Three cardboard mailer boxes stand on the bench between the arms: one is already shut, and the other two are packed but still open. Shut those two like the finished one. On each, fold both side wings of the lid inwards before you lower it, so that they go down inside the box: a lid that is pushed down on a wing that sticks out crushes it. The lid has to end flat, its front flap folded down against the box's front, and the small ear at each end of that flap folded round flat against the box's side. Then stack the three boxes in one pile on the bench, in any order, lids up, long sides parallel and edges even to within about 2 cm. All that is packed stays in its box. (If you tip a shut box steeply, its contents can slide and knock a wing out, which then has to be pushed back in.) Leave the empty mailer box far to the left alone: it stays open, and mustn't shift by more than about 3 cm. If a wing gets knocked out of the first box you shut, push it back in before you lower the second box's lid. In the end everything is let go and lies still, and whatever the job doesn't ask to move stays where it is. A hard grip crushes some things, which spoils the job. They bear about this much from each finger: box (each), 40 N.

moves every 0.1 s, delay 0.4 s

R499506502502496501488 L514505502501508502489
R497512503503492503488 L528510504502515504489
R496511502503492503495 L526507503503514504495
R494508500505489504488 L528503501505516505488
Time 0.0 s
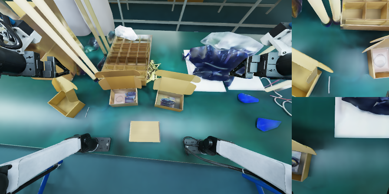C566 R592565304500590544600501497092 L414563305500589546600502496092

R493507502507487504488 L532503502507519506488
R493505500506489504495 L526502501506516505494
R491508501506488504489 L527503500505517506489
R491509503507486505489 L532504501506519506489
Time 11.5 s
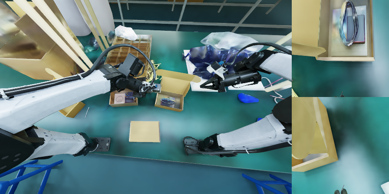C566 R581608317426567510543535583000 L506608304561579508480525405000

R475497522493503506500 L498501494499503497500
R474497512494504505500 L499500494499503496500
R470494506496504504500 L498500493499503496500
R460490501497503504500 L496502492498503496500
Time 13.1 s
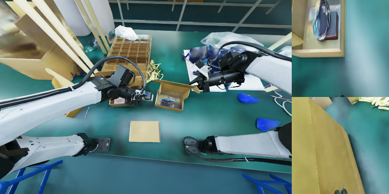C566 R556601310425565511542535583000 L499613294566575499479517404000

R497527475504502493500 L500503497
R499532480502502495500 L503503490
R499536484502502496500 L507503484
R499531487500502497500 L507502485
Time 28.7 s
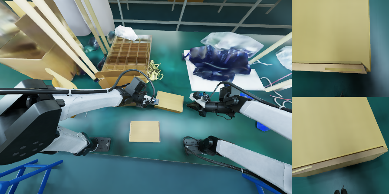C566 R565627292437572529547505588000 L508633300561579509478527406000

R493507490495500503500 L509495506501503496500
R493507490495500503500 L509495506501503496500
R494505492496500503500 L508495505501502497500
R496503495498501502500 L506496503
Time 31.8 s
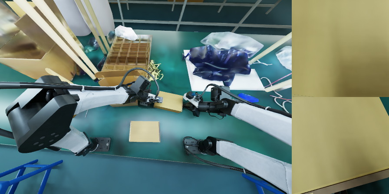C566 R559631292438574527549510586000 L514634303562578509477529407000

R484484499503495513500 L529466480498512486500
R484484500503495513500 L529466480498512486500
R484485499503495513500 L529466480498512486500
R485485499503495512500 L529466480498512486500
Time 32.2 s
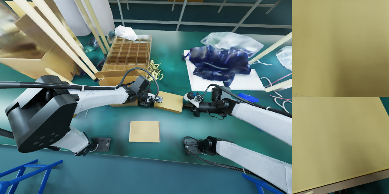C566 R558630291436572527549511587000 L514634303563577509477529407000

R485485499502495512500 L529466480498512486500
R485485499502495512500 L530466480498512486500
R485485500503495512500 L530466480498512486500
R485485501503495512500 L529466480498512486500
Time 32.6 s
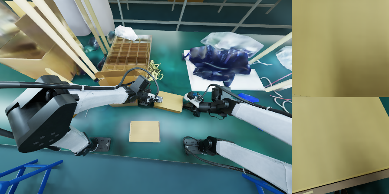C566 R558630291435571527549511587000 L514634303563577509477529407000

R485485500503495512500 L529466480498512486500
R483481500503495513500 L532463481499513484500
R482477501504494514500 L535459481499514483500
R482474501504494513500 L535457481499514483500
R483472503505494513500 L535456480499514484500
R484470505506495512500 L534454479499513484500
R483470506506495512500 L533453478499513484500
R480461502506494512500 L529443472499513484500
R477452498506493512500 L524433467499512484500
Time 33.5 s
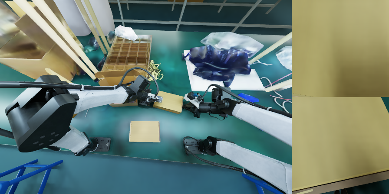C566 R558629290434571525548514587000 L514634304563577509477529407000

R479458501507494511500 L526434470500512483500
R474456495506493511500 L519431462500510483500
R475466493503493511500 L520444461498511484500
R469459487503492511500 L513439450498510483500
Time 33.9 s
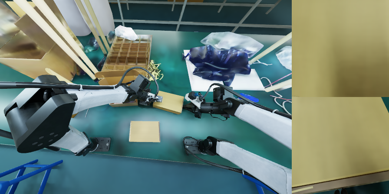C566 R556625288433570524547515587000 L513632303562578507477527407000

R474465493503493511500 L517449453497512484500
R470463488504492511500 L512452444495512485500
R467463484503492511500 L509454439495512485500
R471467487503493511500 L513460441494513485500
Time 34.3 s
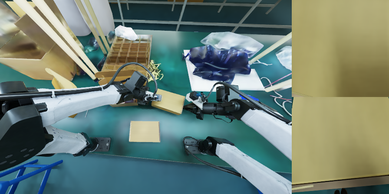C566 R553618285432569524544513589000 L510623302563576512480532407000

R474469490502494512500 L516462445494513485500
R472472484500493511500 L513466440493513486500
R466470476500491510500 L505465431492512486500
R466470476500491510500 L506464434493512485500
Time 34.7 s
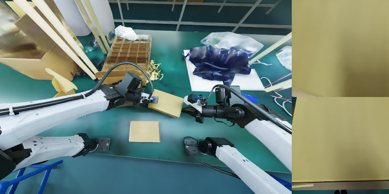C566 R548612280431569521539511591000 L505616297563575517485534407000

R467474474498492510500 L506465435493512484500
R466477472497492509500 L504468434493511484500
R468479474497493509500 L505469437493511484500
R468481475497495508500 L505470438493511484500
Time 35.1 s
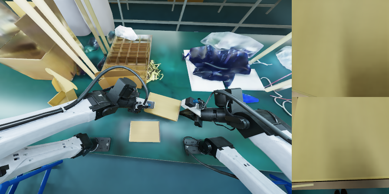C566 R542608275430568520535509593000 L499613289562576521488535407000

R468483475497496507500 L503472439493510484500
R470485477496496506500 L504474441492510484500
R472488480496498505500 L505473445493509483500
R474490484497500504500 L506474449493508483500
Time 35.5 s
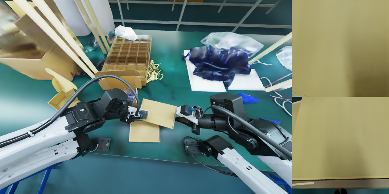C566 R535605266428568516528508596000 L491611279560576524492535407000

R476490487498501504500 L508474453494507483500
R479490492499502504500 L511473460494506482500
R481490496500503504500 L513474466494506482500
R483491499501503505500 L514474470494506483500
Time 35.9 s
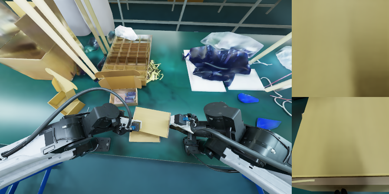C566 R527603257426566509521510597000 L483612267558578524494534406000

R484491500501503504500 L515474473494506483500
R485491502501503504500 L516474475494506483500
R485490503502503504500 L517474476495506483500
R485491504502503504500 L516474477495506484500
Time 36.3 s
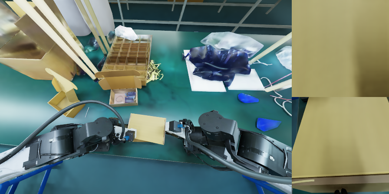C566 R522603252425566506519513597000 L478613260558578525496534406000

R485492503502502504500 L516475478495506484500
R486493504502502503500 L517475480495505484500
R488493505502502503500 L518475482495505484500
R489492506502502503500 L520474484495506484500
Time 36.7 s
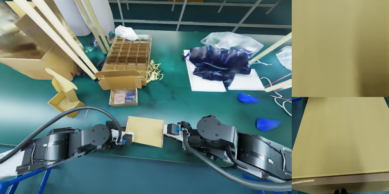C566 R520602249425566506519513597000 L476614256558577526498533406000

R490492507502502503500 L520473486496506484500
R490492507502502503500 L521473486496506485500
R490492507502502503500 L521473486496506485500
R490492507503502503500 L521473487496506484500
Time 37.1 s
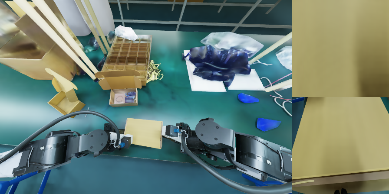C566 R519602249424565506520514597000 L475614254558577526498533405000

R490492507503501503500 L521472487496506484500
R490492506503501503500 L521473487496507484500
R491497507502499504500 L521477488496504486500
R491502507502497505500 L521481489497502487500
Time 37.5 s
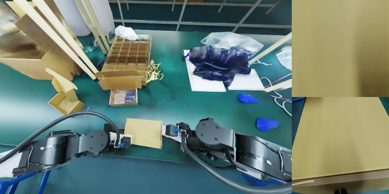C566 R519602249425565506520514597000 L475614254558577526499532405000

R492507507503495506500 L522484490497500487500
R493509507503493506500 L523486490496500486500
R493509505503494505500 L523486491496500486500
R492507503503494505500 L522486492497501485500
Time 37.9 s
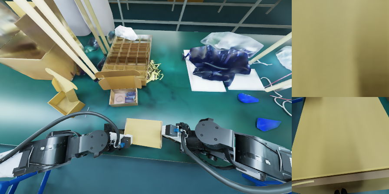C566 R519603249424565507520514597000 L474615254557578526499532405000

R492505501503495504500 L523484492497503485500
R491503500503496504500 L523482492497503484500
R492502499502496503500 L522483491497504485500
R492501499502496503500 L521486492497504485500
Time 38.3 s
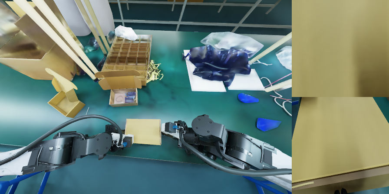C566 R519609251422563506519514597000 L474619254554580528501532405000

R494498498502498500500 L516489493497505488500
R496497498502500498500 L510491494498505491500
R500496498502503496500 L504493495498506494500
R505497500501507493500 L498496497499506496500
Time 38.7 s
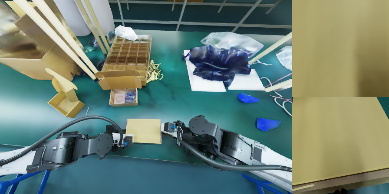C566 R520615252425565507521513597000 L474621254555579529503533405000

R510494504501507495500 L492496496499506497500
R513490510503507498500 L485497497500504499500
R513488526506505500500 L479502509501501501500
R513489539508502501500 L479502522503499501500
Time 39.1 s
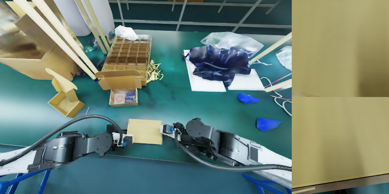C566 R522618250428570506520512597000 L475620254558577527502531405000

R512491542509497500500 L479503527504499501500
R505495539509491499500 L477504523504503503500
R496496538510488500500 L476504520504504503500
R492495539511488501500 L478502518505506502500
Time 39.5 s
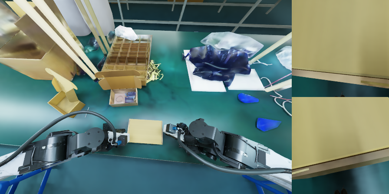C566 R527618253432572511528512595000 L471618257560576527504531405000

R486496539511489500500 L479499517505507501500
R480498540511491500500 L478498517504507502500
R478500540510493500500 L480495517505507501500
R476502538509495499500 L481492519507507500500
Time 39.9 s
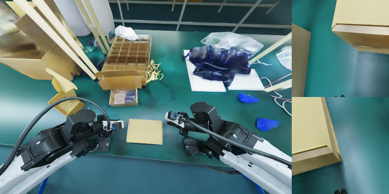C566 R529620266433573514528508596000 L461618268554576535513534407000

R474503538509496498500 L480492520507506500500
R473504537508496498500 L480493519507505501500
R471506535509497497500 L480494522507505501500
R469507535509497497500 L479495525508504501500
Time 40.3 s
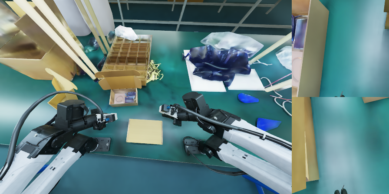C566 R523622277432572513519501598000 L451619277550577539516536408000

R470507534509497496500 L479496526508503501500
R470508536509498496500 L483501526507502501500
R469508536510498497500 L487506528507501501500
R471509535509498497500 L489509526505499501500
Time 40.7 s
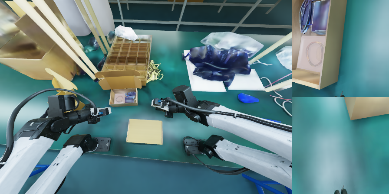C566 R514624286431571514515495599000 L442619284548577543518539410000

R480507527507499497500 L494507515
R484506524507499497500 L499510509501498499500
R485504523507499497500 L502511509502498500500
R484505523507499497500 L505516505
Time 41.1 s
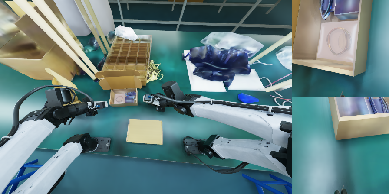C566 R502627296431571516511488599000 L435621296546574549518547413000

R486505521506499498500 L507521498496497499500
R488505519506500498500 L505520496495496499500
R490504518505500498500 L504518495495496499500
R491504517505500497500 L503518495495496499500
